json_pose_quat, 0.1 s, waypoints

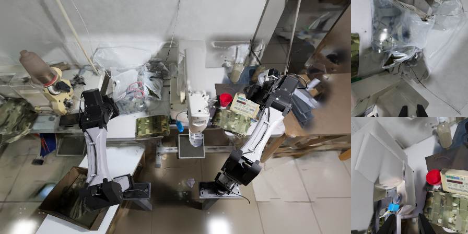R 345 -346 359, 82 22 -52, -8 -86 -50, 29. L 336 278 309, 81 0 -59, 54 41 73, 12. Camera -192 -28 985, 54 1 -84, -1 -100 -3
{"right": {"position": [0.345, -0.346, 0.359], "rotation": [0.210, -0.859, 0.154, -0.441], "gripper": 0.029}, "left": {"position": [0.336, 0.278, 0.309], "rotation": [0.382, 0.483, 0.749, 0.244], "gripper": 0.012}}

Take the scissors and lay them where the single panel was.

{"right": {"position": [0.347, -0.369, 0.315], "rotation": [0.207, -0.881, 0.126, -0.406], "gripper": 0.028}, "left": {"position": [0.329, 0.287, 0.260], "rotation": [0.349, 0.502, 0.770, 0.182], "gripper": 0.000}}
